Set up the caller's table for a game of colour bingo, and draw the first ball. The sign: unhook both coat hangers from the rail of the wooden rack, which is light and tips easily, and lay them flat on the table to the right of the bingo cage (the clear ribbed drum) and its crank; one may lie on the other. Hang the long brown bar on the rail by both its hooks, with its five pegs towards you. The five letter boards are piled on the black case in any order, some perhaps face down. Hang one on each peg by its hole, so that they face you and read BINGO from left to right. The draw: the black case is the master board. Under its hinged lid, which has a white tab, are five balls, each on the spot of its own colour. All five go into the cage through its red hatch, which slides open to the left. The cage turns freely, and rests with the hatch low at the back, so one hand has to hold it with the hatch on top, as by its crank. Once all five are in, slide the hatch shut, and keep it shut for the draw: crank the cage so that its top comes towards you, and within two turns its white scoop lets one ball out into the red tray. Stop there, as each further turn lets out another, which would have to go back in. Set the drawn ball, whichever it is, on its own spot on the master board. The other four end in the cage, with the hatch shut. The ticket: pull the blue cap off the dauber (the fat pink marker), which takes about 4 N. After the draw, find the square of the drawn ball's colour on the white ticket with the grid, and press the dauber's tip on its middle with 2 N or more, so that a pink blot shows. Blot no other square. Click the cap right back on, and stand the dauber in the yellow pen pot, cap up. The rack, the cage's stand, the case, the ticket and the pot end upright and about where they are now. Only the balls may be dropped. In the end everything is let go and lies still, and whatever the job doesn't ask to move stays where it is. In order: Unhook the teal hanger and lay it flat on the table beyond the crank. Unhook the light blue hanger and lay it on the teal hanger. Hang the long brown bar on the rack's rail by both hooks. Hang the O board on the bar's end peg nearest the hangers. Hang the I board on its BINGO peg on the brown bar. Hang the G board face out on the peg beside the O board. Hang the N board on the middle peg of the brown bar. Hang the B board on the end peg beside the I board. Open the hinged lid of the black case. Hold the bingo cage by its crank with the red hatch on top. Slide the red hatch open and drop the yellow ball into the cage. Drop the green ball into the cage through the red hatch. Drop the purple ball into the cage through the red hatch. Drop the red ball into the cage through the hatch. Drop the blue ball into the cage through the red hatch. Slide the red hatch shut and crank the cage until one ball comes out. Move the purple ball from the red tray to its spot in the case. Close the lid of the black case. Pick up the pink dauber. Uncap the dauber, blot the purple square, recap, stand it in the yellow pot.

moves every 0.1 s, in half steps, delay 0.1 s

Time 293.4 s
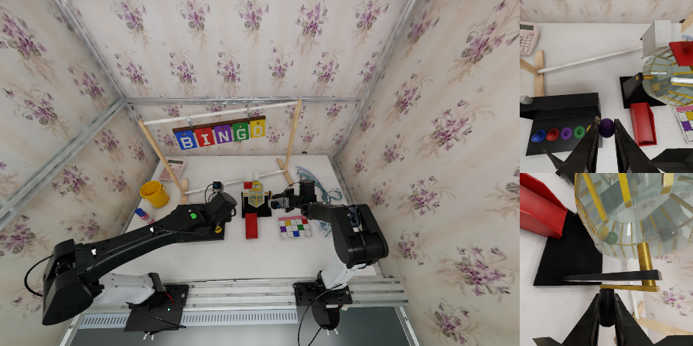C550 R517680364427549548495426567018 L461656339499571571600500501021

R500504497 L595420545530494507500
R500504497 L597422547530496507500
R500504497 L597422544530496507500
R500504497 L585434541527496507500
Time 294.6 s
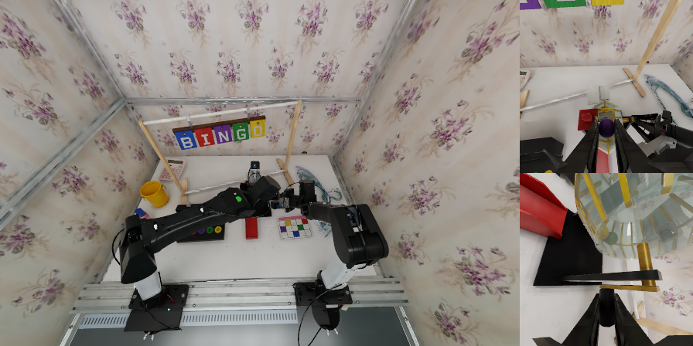C550 R517680364427549548495426567018 L493638355500550587600501499021

R500504497 L503530520503496506500
R500504497 L502532518503496506500
R501504499 L504530518
R501504499 L504530515
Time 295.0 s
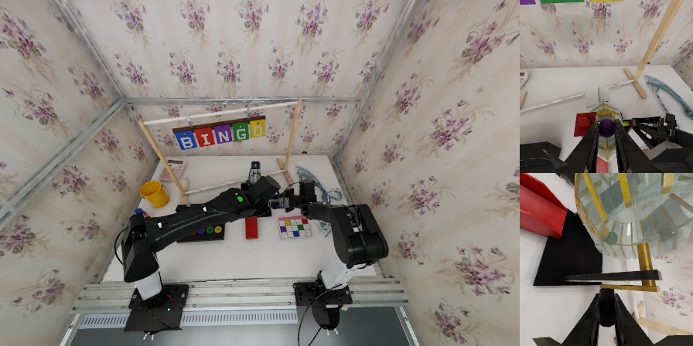C550 R517680364427549548495426567018 L493640357500549587600502500021

R500504497 L503526514
R500504497 L502522510
R500504497 L502518507
R500504497 L503518506
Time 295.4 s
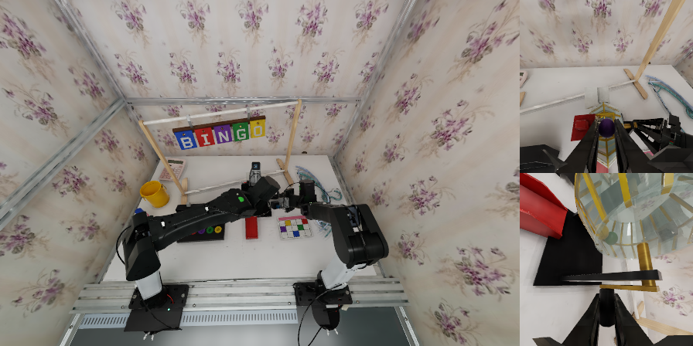C550 R517680364427549548495426567018 L493642358499548588600502500021

R500504497 L503518506
R500504497 L503518506
R501504499 L501516504
R500504497 L499508504
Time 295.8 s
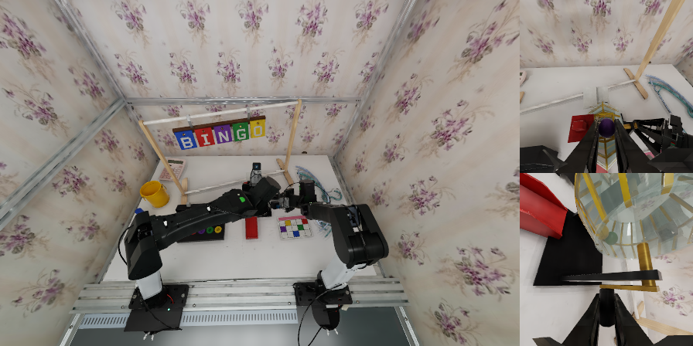C550 R517680364427549548495426567018 L494643359499549587600502500021

R500504497
R501504499 L497496500
R500504497
R500504497
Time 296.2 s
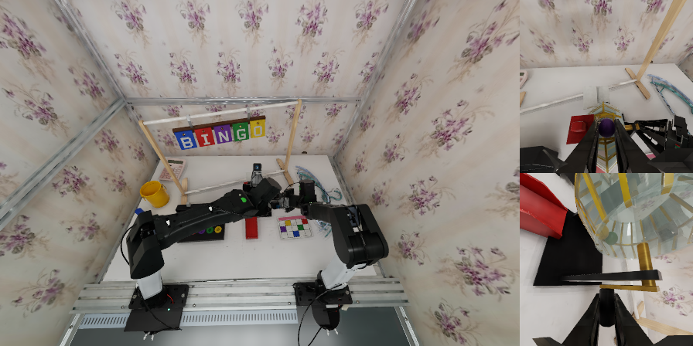C550 R517680364427549548495426567018 L493644359498548588600504501021

R500504497
R500504497
R500504497 L501498499499502499514
R501504499 L501498499499500499511
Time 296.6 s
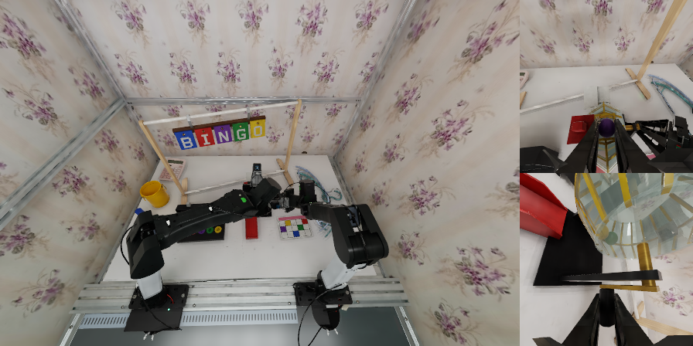C550 R517680364427549548495426567018 L493644359497548588600504501023

R500504497 L500498500499500499506
R500504497
R500504497
R500504497
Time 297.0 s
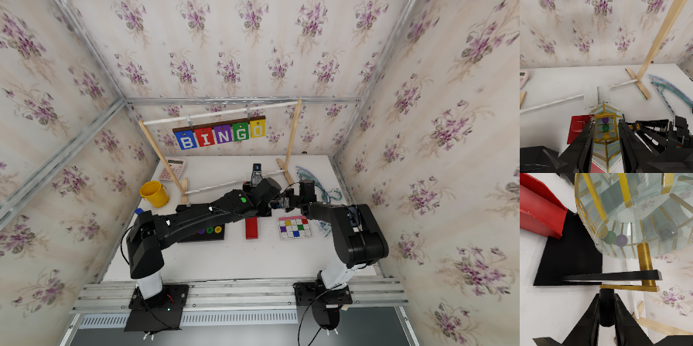C550 R517680364427549548495426567018 L493644359497548588600504501032

R500504497 L500474475
R501504499 L499448449
R501504499 L475456440496500499500
R501504499 L450464437494500494500
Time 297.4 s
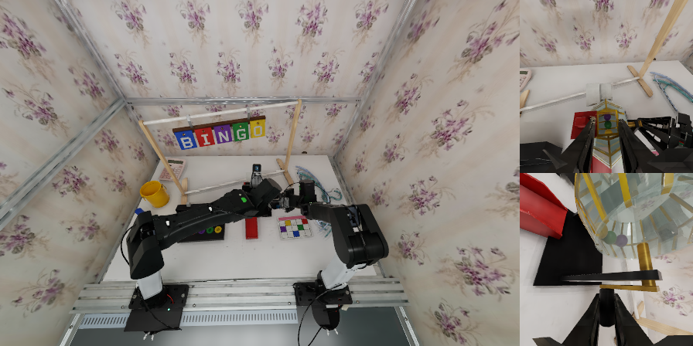C550 R517680364427549548495426567018 L492645358496550587600506502032

R501504499 L441476451494498494500
R500504497 L434504461490498496500
R500504497 L436528468487498496500
R500504497 L426546467483498497500
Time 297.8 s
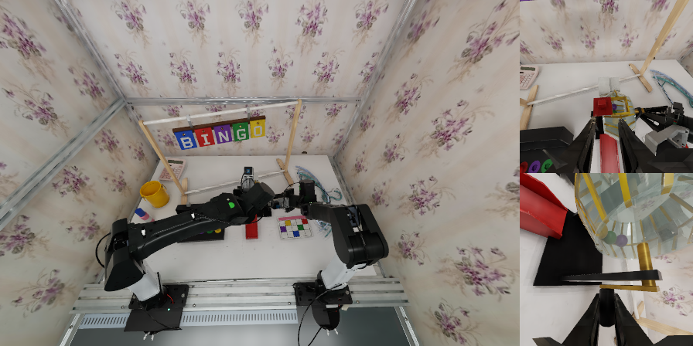C550 R517680364427549548495426567018 L485641349496552585600505501032

R500504497 L445528477487498496500
R500504497 L449520478489500492500
R500504497 L446524475489500492500
R500504497 L430536468484500493500
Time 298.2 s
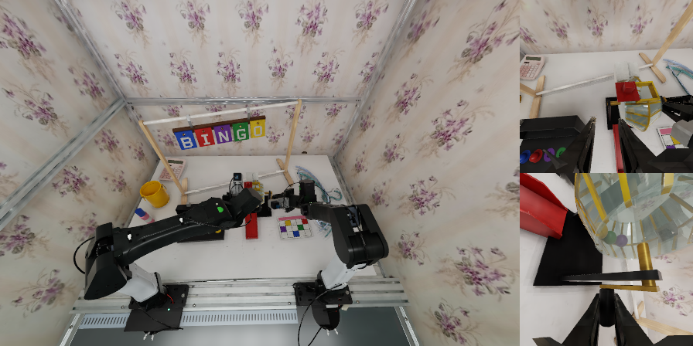C550 R517680364427549548495426567018 L475647346494557582600506503032

R500504497 L452522478489500492500
R500504497 L454520478490500490500
R501504499 L452526475487502490500
R501504499 L435538470486500492500
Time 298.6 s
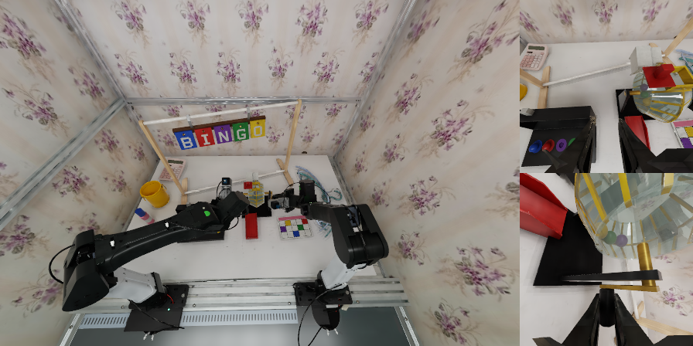C550 R517680364427549548495426567018 L464653342493563577600506504032

R500504497 L452526478489502492500
R500504497 L457524478490502493500
R500504497 L454530478489504492500
R500504497 L439540471486504495500
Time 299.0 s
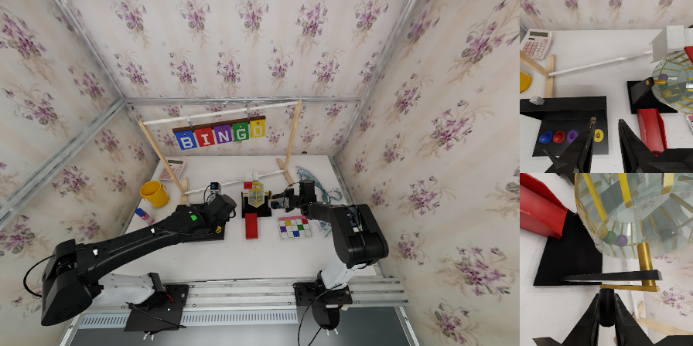C550 R517680364427549548495426567018 L454658338492568573600505506032

R500504497 L454528478489504495500
R501504499 L460524478489504495500
R500504497 L456530477489506495500
R500504497 L437542470484504496500
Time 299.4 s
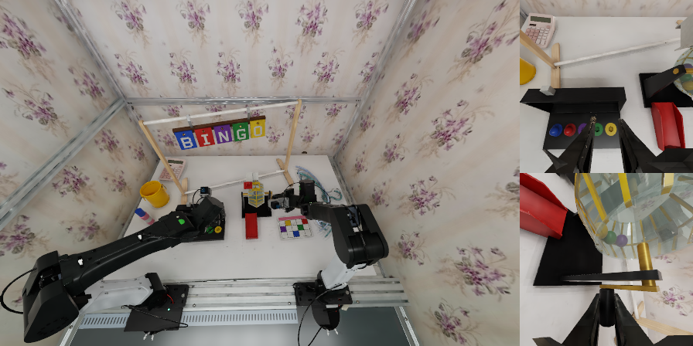C550 R517680364427549548495426567018 L444664335492573568600504507032

R501504499 L454532475487504496500
R500504497 L461530476489506495500
R500504497 L456536474487508496500
R501504499 L439546468484506496500
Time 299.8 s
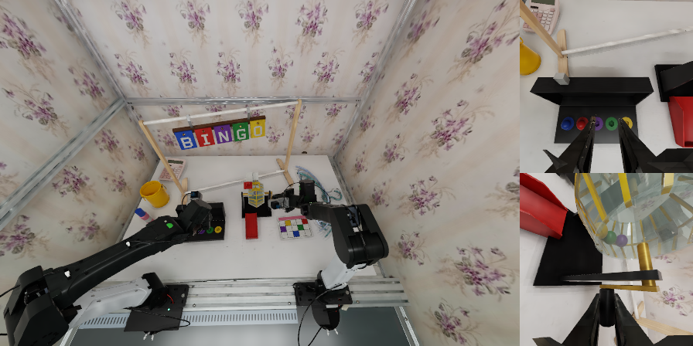C550 R517680364427549548495426567018 L434669332491577563600504509032

R500504497 L459530477489506497500
R500504497 L467536479490510496500
R501504499 L467546479487510496500
R500504497 L459552479487508496500
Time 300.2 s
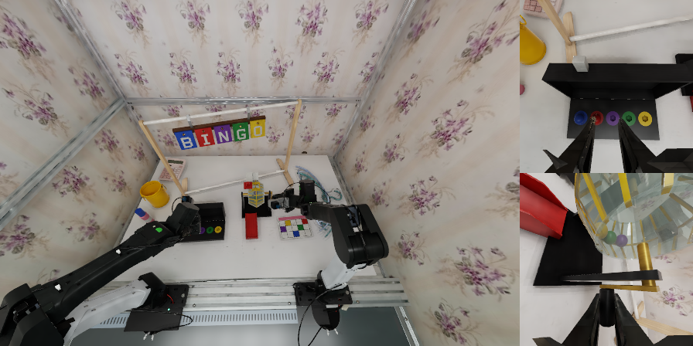C550 R517680364427549548495426567018 L426674329491580559599504510032

R500504497 L480550489493508496500
R500504497 L503544500500512494500
R500504497 L511540505503510494500
R501504499 L510534510503508494500
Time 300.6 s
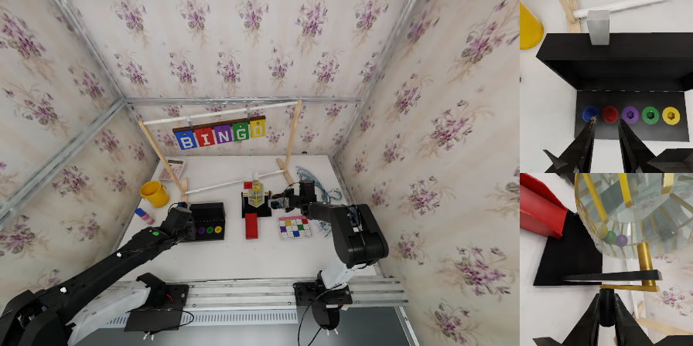C550 R517680364427549548495426567018 L418684325490584553599506509032

R501504499 L511522511504506493500
R500504497 L511518511506506494500
R500504497 L511516508506504494500
R500504497 L511518505504504496500
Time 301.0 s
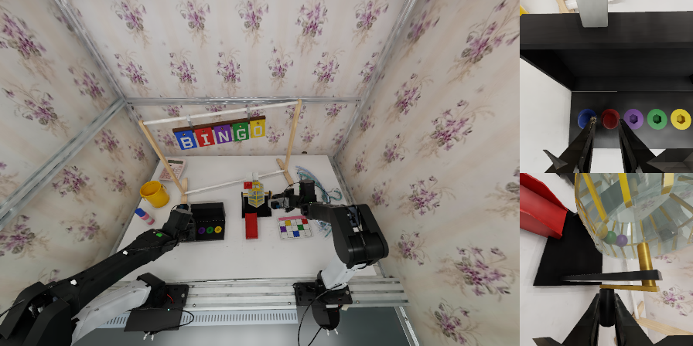C550 R517680364427549548495426567018 L418688326492584553600505508032

R501504499 L510518504503504494500
R500504497 L510518504503504494500
R500504497 L509518503
R500504497 L509512503
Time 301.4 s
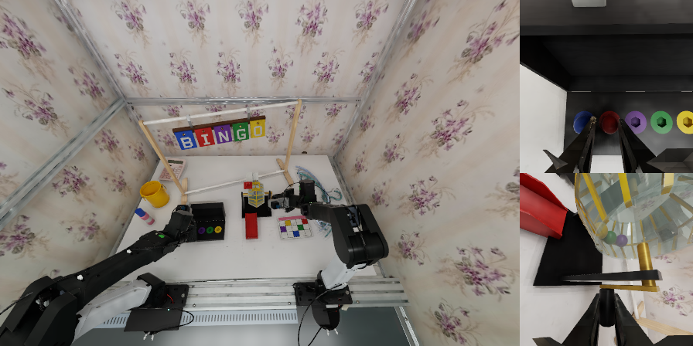C550 R517680364427549548495426567018 L419691326492584554600504508032

R501504499 L509506503
R501504499 L509502503
R500504497 L507502501
R500504497 L507504501
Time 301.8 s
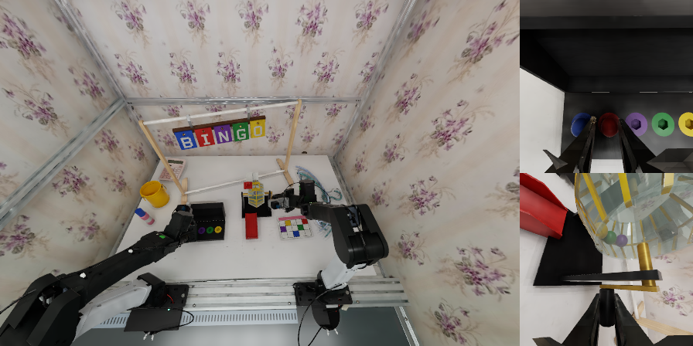C550 R517680364427549548495426567018 L419692326493584554600504508032

R500504497 L506504500
R500504497 L503502500
R501504499
R501504499
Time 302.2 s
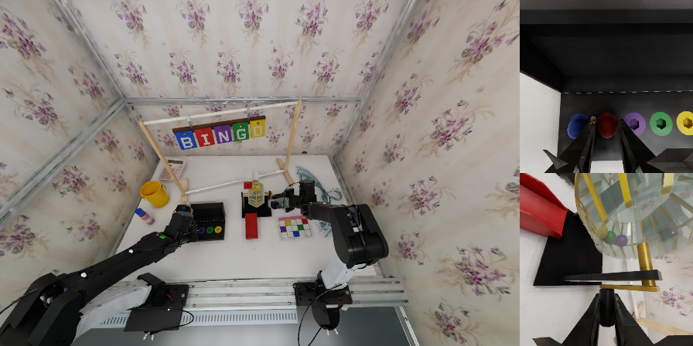C550 R517680364427549548495426567018 L420692326494584554600502506032

R500504497
R500504497
R501504499 L500500500499498501485
R501504499 L500500500499498501485
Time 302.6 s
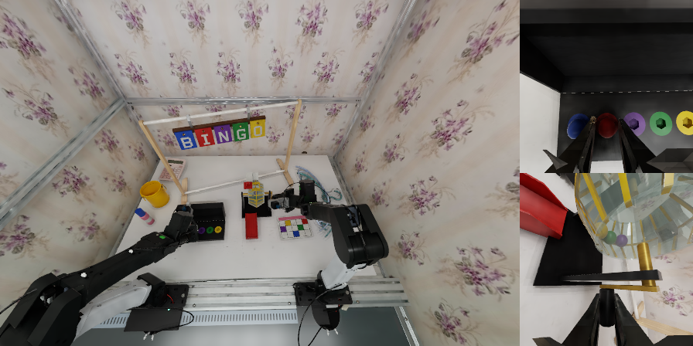C550 R517680364427549548495426567018 L420692326495584554600502506032

R500504497 L500500500499498501492
R500504497
R501504499
R500504497
R500504497 L499470499500498503506
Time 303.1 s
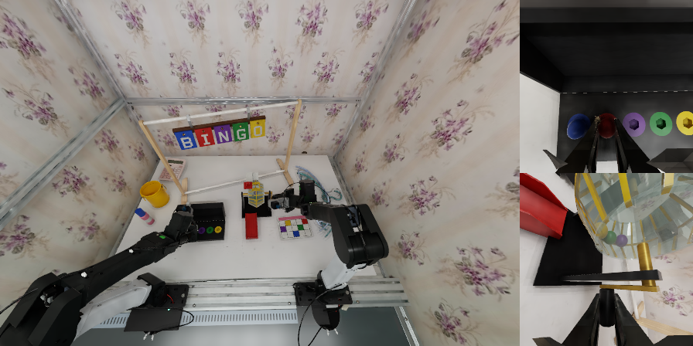C550 R517680364427549548495426567018 L420693326495584554600502506021

R500504497 L497440497
R501504499 L507404498504500501500
R500504497 L518382498506500500500
R500504497 L545394502507502501500
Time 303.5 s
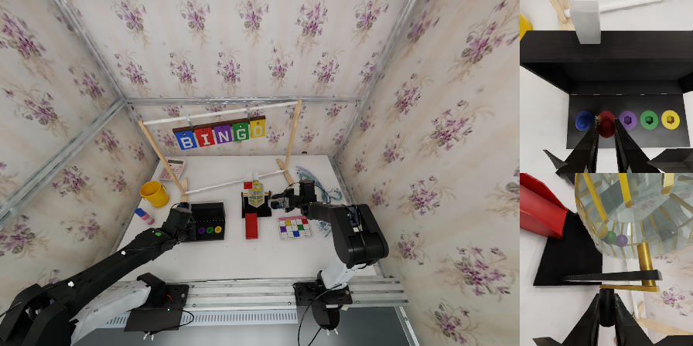C550 R517680364427549548495426567018 L421683328495583556600502507021

R501504499 L564416506509500503500
R500504497 L569442512509500506500
R500504497 L564452517511496505500
R500504497 L558452526516492504500
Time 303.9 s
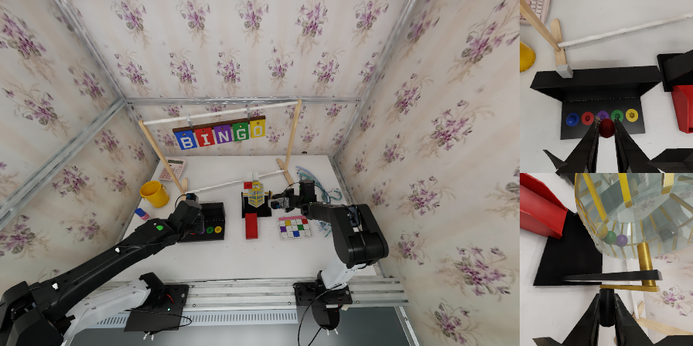C550 R517680364427549548495426567018 L431670329498580560600502502021

R501504499 L561446529520492500500
R501504499 L564442532521494498500
R500504497 L563442533521494498500
R500504497 L564440532521494498500
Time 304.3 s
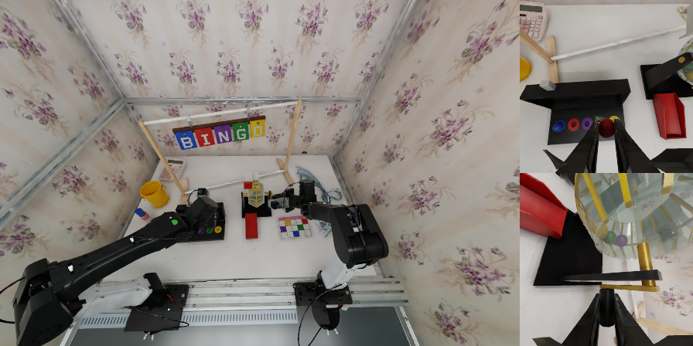C550 R517680364427549548495426567018 L443664333496577564600503502021

R501504499 L566442533521496501500
R500504497 L565442530521496501500
R500504497 L565442530521496501500
R500504497 L565442530520496500500
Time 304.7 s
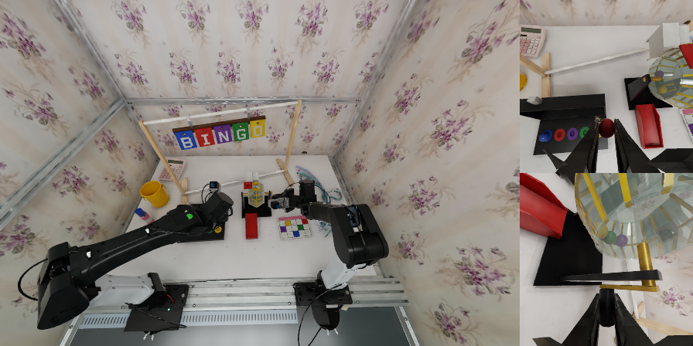C550 R517680364427549548495426567018 L456656339497570571600503502021

R501504499 L564442529520498500500
R501504499 L564444529518498501500
R500504497 L565444527520498503500
R500504497 L567446529520498503500
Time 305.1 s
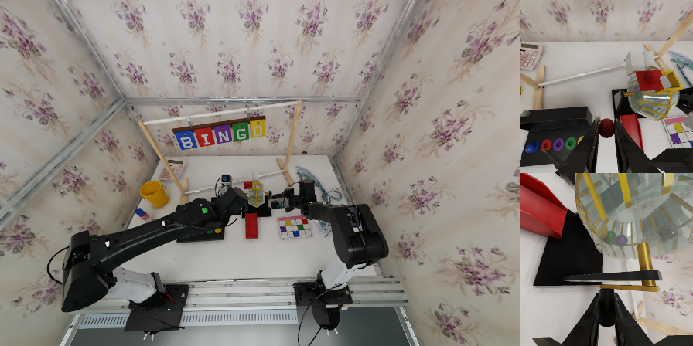C550 R517680364427549548495426567018 L467649343497565576600502502021

R500504497 L567446526520498503500
R500504497 L565444527520498503500
R500504497 L565444527520500503500
R500504497 L567450529518500504500
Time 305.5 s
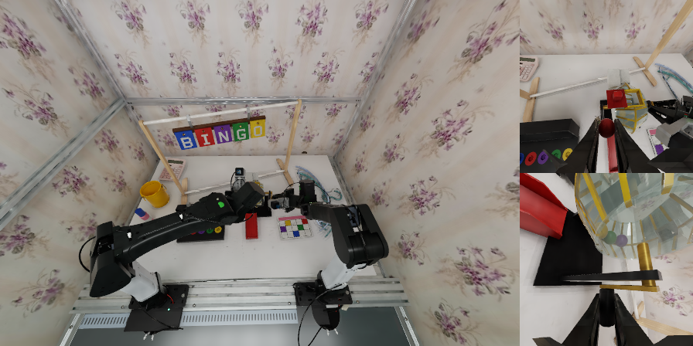C550 R517680364427549548495426567018 L479642348498558582600502501021

R500504497 L563458530517500505500
R500504497 L547470523514500505500
R500504497 L527494524510500507500
R501504499 L516510524509500506500
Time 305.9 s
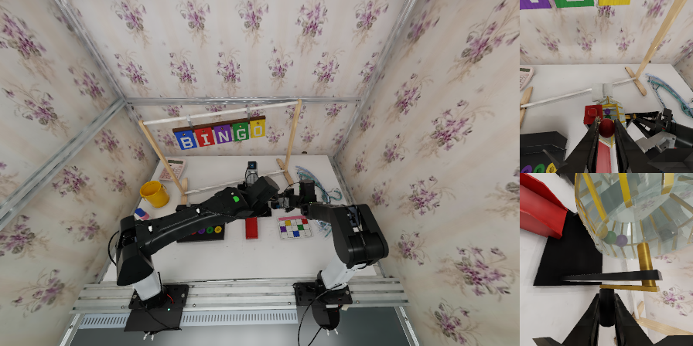C550 R517680364427549548495426567018 L490637353498551586600501501021

R500504497 L514512525509500503500
R500504497 L512512525507500501500
R500504497 L507512521506500500500
R501504499 L502514521
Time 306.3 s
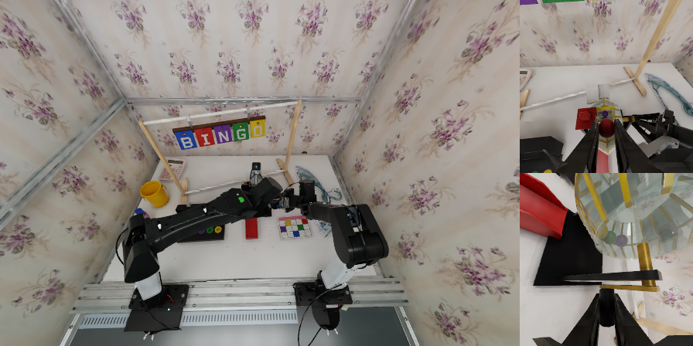C550 R517680364427549548495426567018 L493639355499550587600503500021

R500504497 L497518520
R500504497 L497522520
R500504497 L499524518
R500504497 L500524517
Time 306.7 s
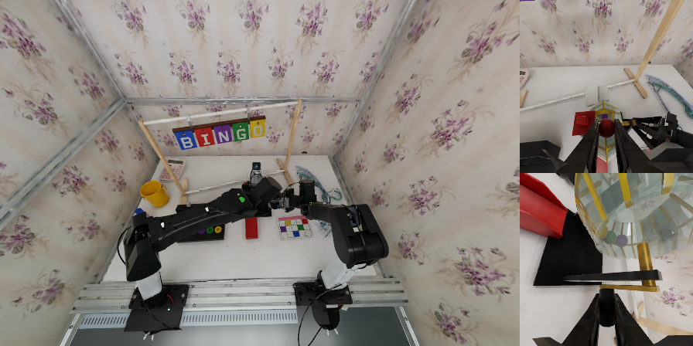C550 R517680364427549548495426567018 L493641357498549587600502501021

R501504499 L500518514
R501504499 L500514511
R500504497 L500510508
R500504497 L499510507
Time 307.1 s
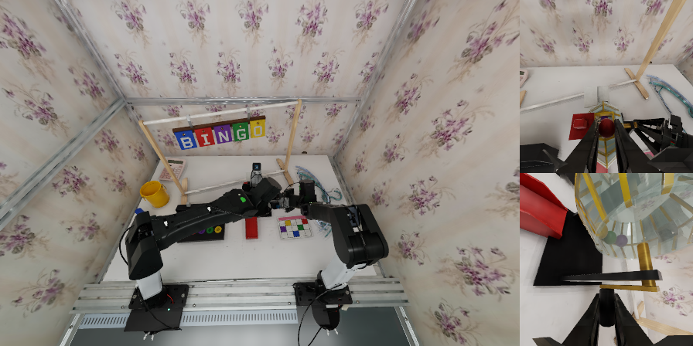C550 R517680364427549548495426567018 L494642358498548587600502501021

R501504499 L499510507
R501504499 L499510507
R501504499 L500508506
R500504497 L500506503
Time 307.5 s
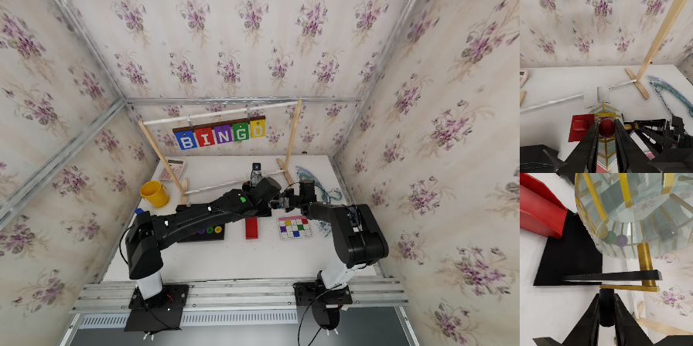C550 R517680364427549548495426567018 L493643359498548588600503501021

R500504497
R500504497
R501504499
R500504497
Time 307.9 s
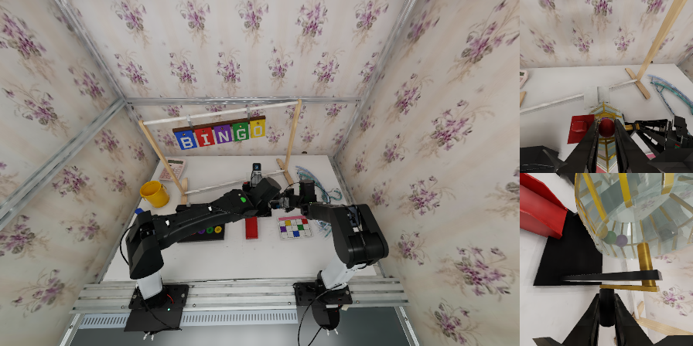C550 R517680364427549548495426567018 L493644359498548588600503501021

R500504497 L500500500500500500514
R500504497 L500500500500500500511
R500504497 L500500500500500500506
R500504497
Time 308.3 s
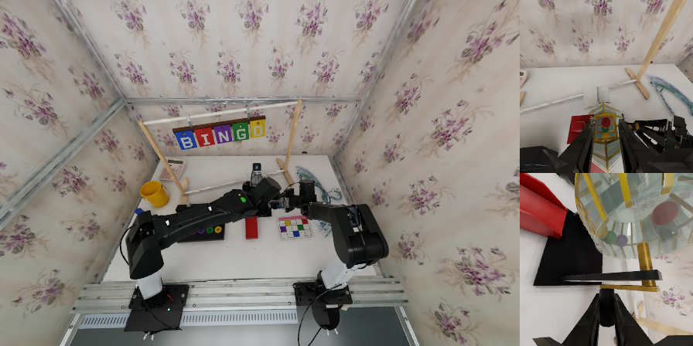C550 R517680364427549548495426567018 L493644359498548588600503501032

R500504497
R501504499
R501504499 L500476475
R500504497 L499452452
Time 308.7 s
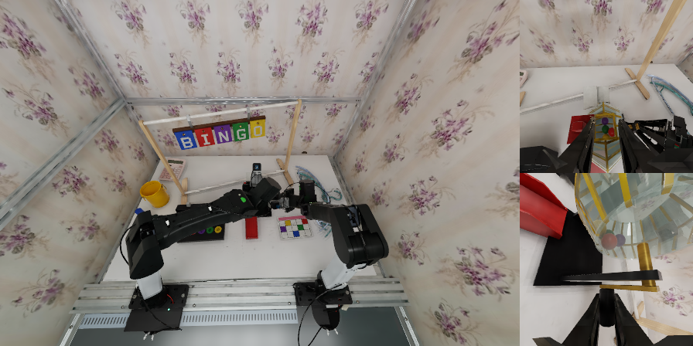C550 R517680364427549548495426567018 L493644359498548588600503501032

R500504497 L472458440497500500500
R500504497 L447460437494498497500
R500504497 L441462451497496494500
R501504499 L432482461494494494500
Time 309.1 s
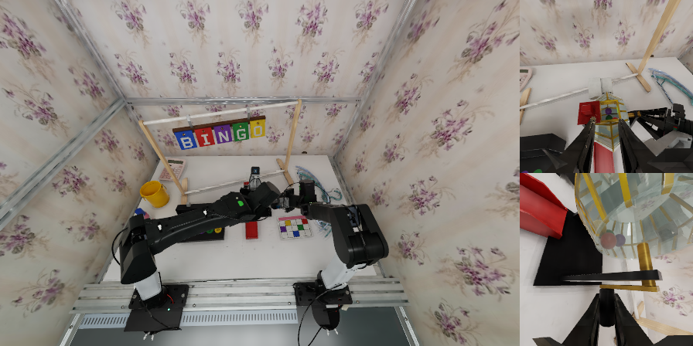C550 R517680364427549548495426567018 L491644353498551586600506499032

R501504499 L430506466491496494500
R500504497 L419524463487496496500
R500504497 L439508477491496494500
R501504499 L443500478493498490500
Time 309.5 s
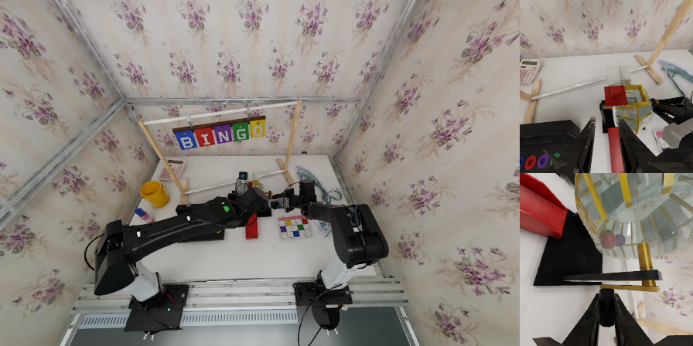C550 R517680364427549548495426567018 L479647347495556583600507501032

R500504497 L440504475493498490500
R500504497 L423518470489498492500
R500504497 L447502480494498492500
R500504497 L452502481493498490500
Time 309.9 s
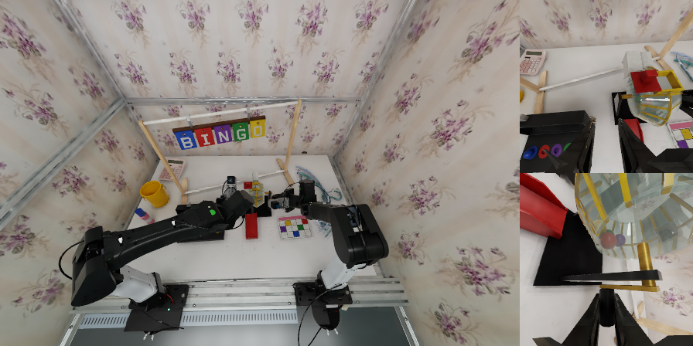C550 R517680364427549548495426567018 L468651344494561579600507502032

R500504497 L449508478493500490500
R500504497 L429522473490498493500
R500504497 L447508480493500493500
R500504497 L452504481494500492500
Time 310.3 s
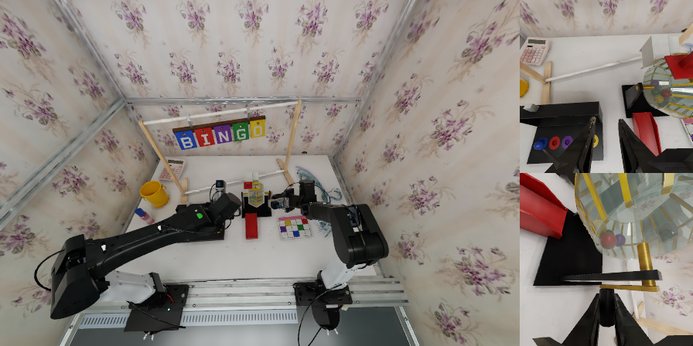C550 R517680364427549548495426567018 L459656341493565576600506504032

R501504499 L449510478493502493500
R501504499 L430524471490500496500
R501504499 L450510479493502496500
R500504497 L454510481493502496500
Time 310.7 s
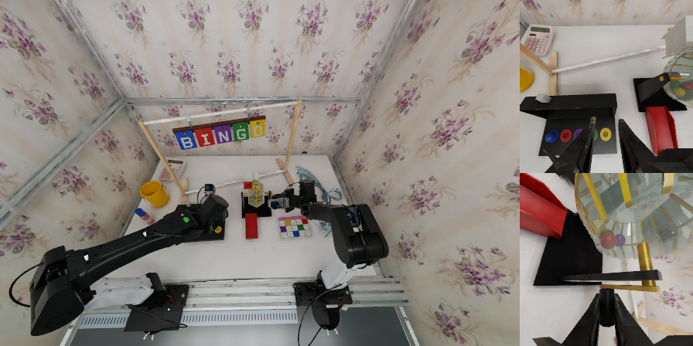C550 R517680364427549548495426567018 L448660338493570571600505506032

R500504497 L449516478491504494500
R501504499 L430528471489502495500
R500504497 L452516478493502496500
R500504497 L459512479493504496500
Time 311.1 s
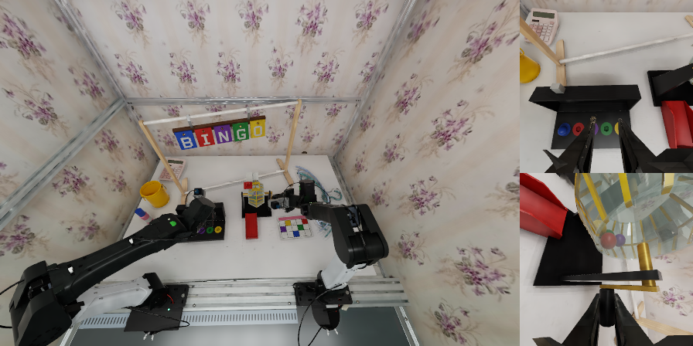C550 R517680364427549548495426567018 L437665335492574567600504507032

R500504497 L454518478491506497500
R501504499 L432530473489502497500
R500504497 L453518479493504496500
R500504497 L459518479491506497500
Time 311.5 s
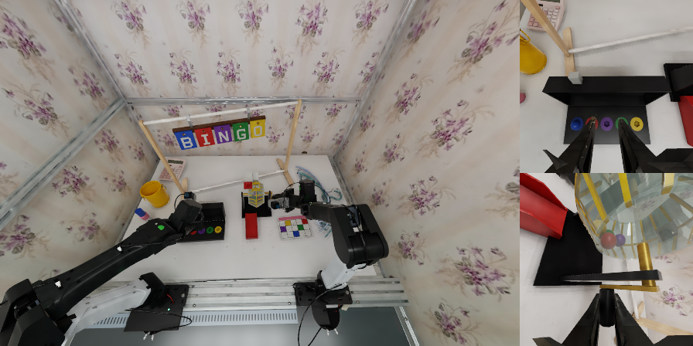C550 R517680364427549548495426567018 L427670332491577563600504509032

R500504497 L456522477490508496500
R501504499 L436530471489504497500
R501504499 L457518478491506497500
R500504497 L466526481491510497500
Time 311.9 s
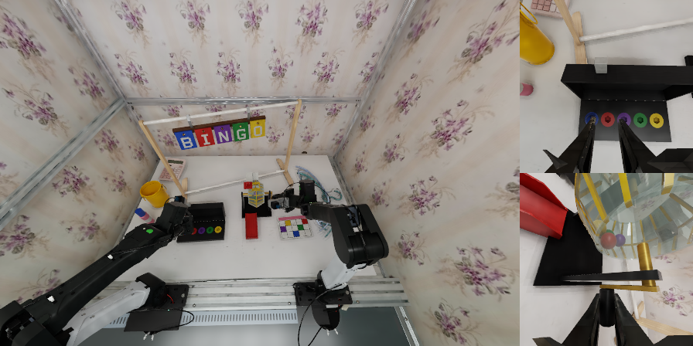C550 R517680364427549548495426567018 L419674329491580559599503510032

R500504497 L466536481491510497500
R500504497 L462540479493508499500
R500504497 L483536492499508499500
R500504497 L503530506504510496500
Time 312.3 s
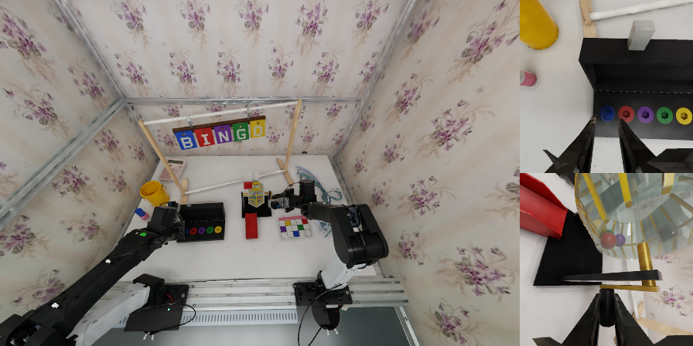C550 R517680364427549548495426567018 L410682324491585552599504510032

R500504497 L509528514507508496500
R501504499 L506524514507506496500
R500504497 L507510515508504497500
R500504497 L507504515508502497500
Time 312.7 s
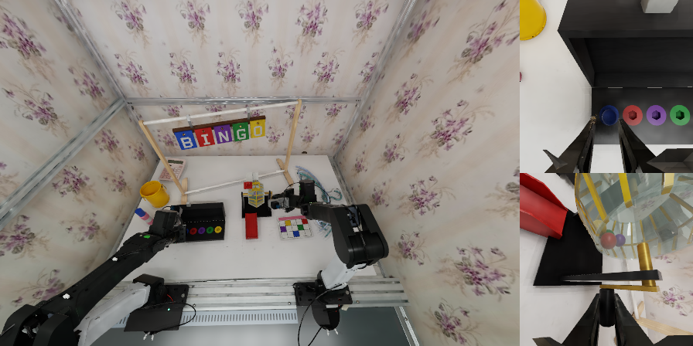C550 R517680364427549548495426567018 L409689324493586551600504507032

R500504497 L506502514508502497500
R501504499 L506508511507502498500
R500504497 L506508508507502498500
R500504497 L506508508506502497500
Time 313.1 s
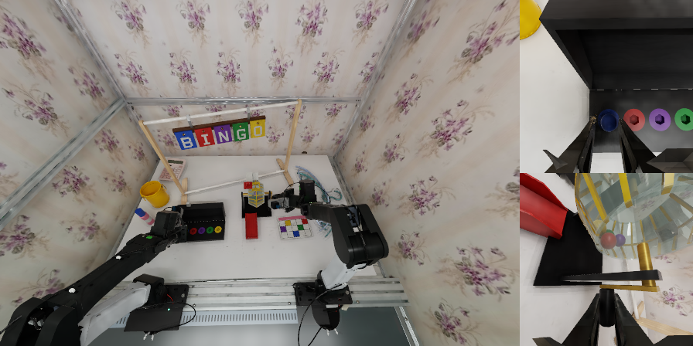C550 R517680364427549548495426567018 L410691325493585552600504507032

R500504497 L506504508506502497500
R501504499 L506500508506502497500
R500504497 L504496507506500497500
R500504497 L504494507506500497500
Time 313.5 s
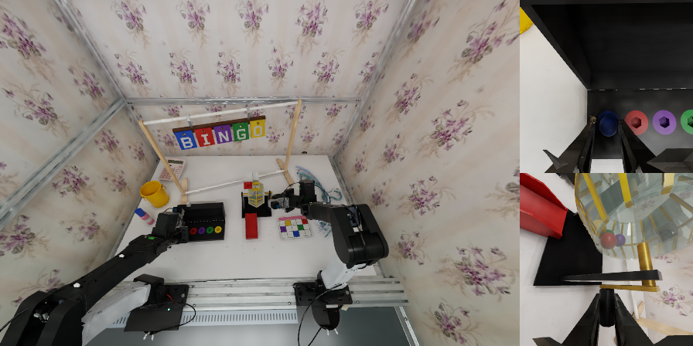C550 R517680364427549548495426567018 L410693325494585552600504507032

R500504497 L503494506
R501504499 L504494504
R501504499 L503494503
R500504497 L503494503
